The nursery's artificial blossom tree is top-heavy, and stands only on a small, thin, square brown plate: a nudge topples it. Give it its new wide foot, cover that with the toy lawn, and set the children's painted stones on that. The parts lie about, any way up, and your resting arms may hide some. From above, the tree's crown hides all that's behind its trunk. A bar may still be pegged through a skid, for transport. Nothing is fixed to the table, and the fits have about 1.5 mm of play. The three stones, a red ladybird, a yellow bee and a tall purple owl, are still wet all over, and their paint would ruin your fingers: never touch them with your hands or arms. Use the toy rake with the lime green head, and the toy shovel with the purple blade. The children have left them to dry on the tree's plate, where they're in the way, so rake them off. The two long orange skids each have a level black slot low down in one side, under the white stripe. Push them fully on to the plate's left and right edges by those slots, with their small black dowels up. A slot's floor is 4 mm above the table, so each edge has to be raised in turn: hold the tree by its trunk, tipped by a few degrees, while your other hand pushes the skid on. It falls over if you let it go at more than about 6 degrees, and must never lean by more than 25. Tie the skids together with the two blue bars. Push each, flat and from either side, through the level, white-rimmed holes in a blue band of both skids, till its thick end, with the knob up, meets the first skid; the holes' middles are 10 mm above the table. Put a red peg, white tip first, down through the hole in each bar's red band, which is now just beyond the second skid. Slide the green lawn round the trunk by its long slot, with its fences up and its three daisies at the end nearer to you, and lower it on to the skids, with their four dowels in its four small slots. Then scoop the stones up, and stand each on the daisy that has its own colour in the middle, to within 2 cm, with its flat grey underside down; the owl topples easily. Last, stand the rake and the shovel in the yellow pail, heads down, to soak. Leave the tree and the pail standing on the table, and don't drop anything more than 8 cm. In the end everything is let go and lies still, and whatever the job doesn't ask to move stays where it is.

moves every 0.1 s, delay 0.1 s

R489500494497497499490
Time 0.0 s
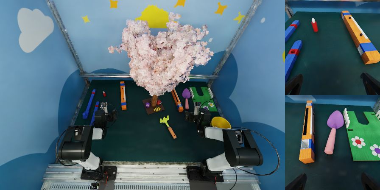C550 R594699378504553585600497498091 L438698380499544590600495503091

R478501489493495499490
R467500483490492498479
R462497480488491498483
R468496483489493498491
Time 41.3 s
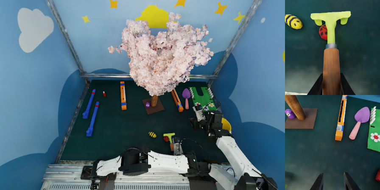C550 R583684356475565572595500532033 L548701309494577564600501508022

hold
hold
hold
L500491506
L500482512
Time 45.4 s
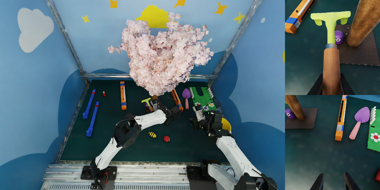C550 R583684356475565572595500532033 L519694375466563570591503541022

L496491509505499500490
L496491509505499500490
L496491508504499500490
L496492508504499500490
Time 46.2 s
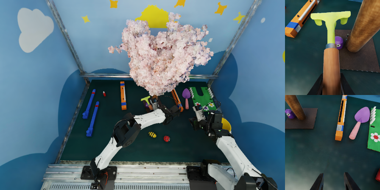C550 R583684356475565572595500532033 L518692377465560572591501542022

L499497500
L499498499
L499498499
L500497499
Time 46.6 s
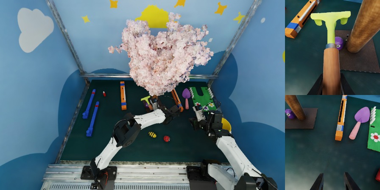C550 R583684356475565572595500532033 L518693377465559573591502542022

L500496500
L501496500
L500497500
hold
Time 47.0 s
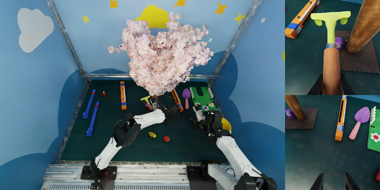C550 R583684356475565572595500532033 L518692377465559573591501542022

hold
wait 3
L499504501496500498490
L498507502492501496490
L497510503489501494490
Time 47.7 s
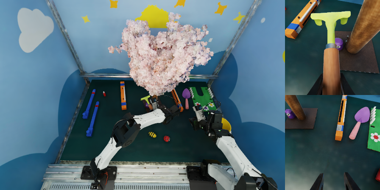C550 R583684356475565572595500532033 L518692378466560572591501542022

L498511503486501493490
L501511501485501492490
L503511500485502492490
L505514499488502493490
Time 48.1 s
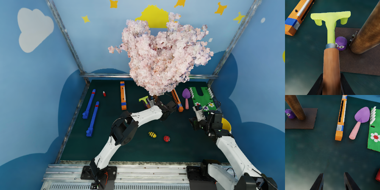C550 R583684356475565572595500532033 L515694380468568565590500544022

L505519497490503496490
L506517496493502497490
L506514496495502498490
L505513497496502499490
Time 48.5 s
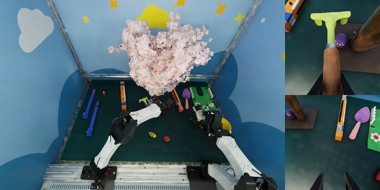C550 R583684356475565572595500532033 L515695380471574561590500543022

L505512497496502499490
L504512497496501499490
L504512497496501499490
L502511493497504500490
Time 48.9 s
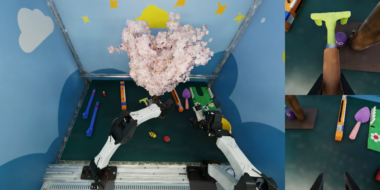C550 R583684356475565572595500532033 L516696380472575560591500542022

L499510490498508500490
L496507486498510500490
L500493488501512498490
L505484492504512495490
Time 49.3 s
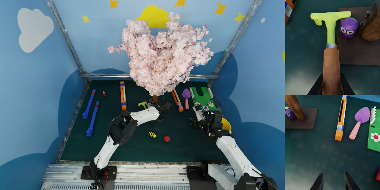C550 R583684356475565572595500532033 L512702376473577558593506537022

L504486492503513495490
L503490491503512496490
L503492491502513497490
L503492491502512497490
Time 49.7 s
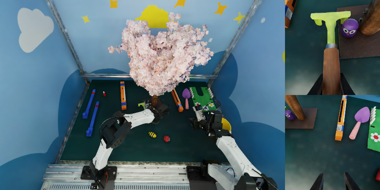C550 R583684356475565572595500532033 L509700372480577561596504527022

L504492491502513497490
L503491491502512496490
L503492490502512496490
L503492491502512496490
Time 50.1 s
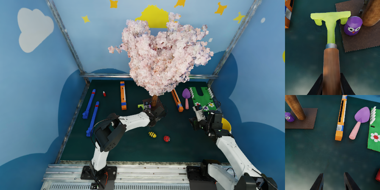C550 R583684356475565572595500532033 L506700368486577562599504516022

L503492491503512496490
L502493492503512497490
L502493492503512496490
L502493493502512496490
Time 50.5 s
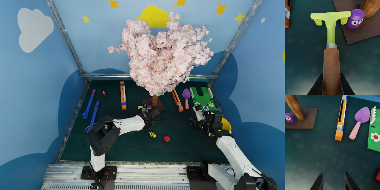C550 R583684356475565572595500532033 L504701364493578563600504506022

L502493493502512496490
L502493493502512496490
L500494494503512496490
L499493494503512496490
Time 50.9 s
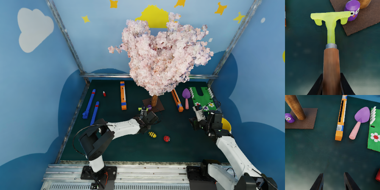C550 R583684356475565572595500532033 L502701360501578563600504494022

L499493495503511496490
L500491495503511496490
L500491495503511496490
L497492492502513496490
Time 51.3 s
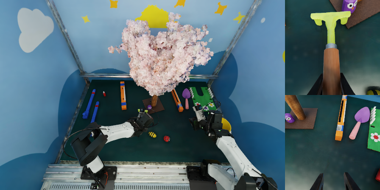C550 R583684356475565572595500532033 L498701356507578562599504484022

L495493489502515496490
L493493485502515496490
L493493482503516496490
L495492479503513496490
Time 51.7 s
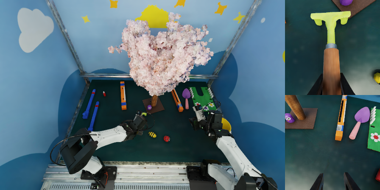C550 R583684356475565572595500532033 L493701351515578560596503472022

L496492478502511497490
L497493477502509497490
L495496475501507498490
L493499472500506498490
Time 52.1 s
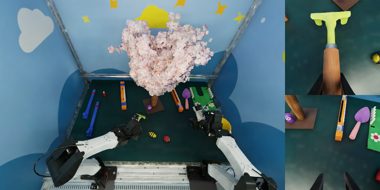C550 R583684356475565572595500532033 L488699344522577560593502464022

L493499471500506499490
L492499471500505499490
L491499471499505499490
L489500471499503499490
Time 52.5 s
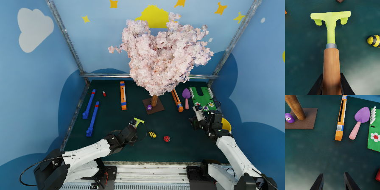C550 R583684356475565572595500532033 L484699335526576559591502458022

L487501472499502499490
L486502471
L484502472499500501490
L488502481
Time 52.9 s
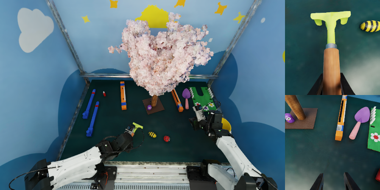C550 R583684356475565572595500532033 L481698326531576558588500453022

L487503484
L488502486
L488503484500498501490
L491501490
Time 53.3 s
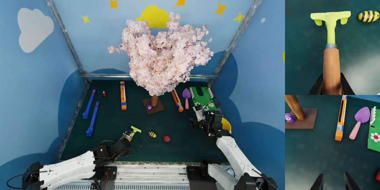C550 R583684356475565572595500532033 L478699320531576557588500452022

L491501492
L492500494
L493500492
L494499493501498500490
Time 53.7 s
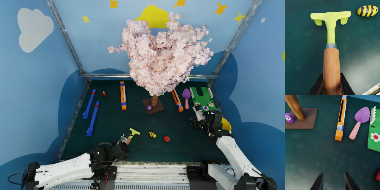C550 R583684356475565572595500532033 L476699316531576557588500452022

L494500494
L493500494
L494499496
L496499498
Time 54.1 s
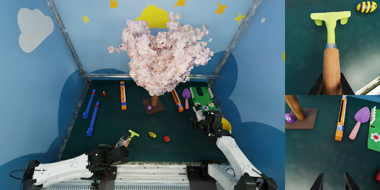C550 R583684356475565572595500532033 L474699313531576556587500451022

L497499501
L499498502
L500498502
L500498502
